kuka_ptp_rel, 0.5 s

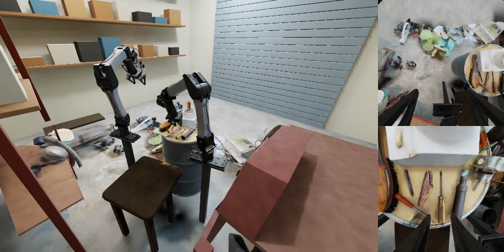R joints 69 101 72 -60 23 64, 171 -29 86, 36 -13 -93, 5 -99 15, 40. L joints 13 77 99 -85 7 11, 274 347 309, 45 -1 -89, 1 -100 2, 92. Camera -638 -481 592, 79 36 -49, 42 -91 0

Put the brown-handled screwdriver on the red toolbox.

R: PTP_REL {A1 0.06, A2 0.11, A3 -0.63, A4 0.67, A5 0.00, A6 -0.03}
R: GRIP(39.7)
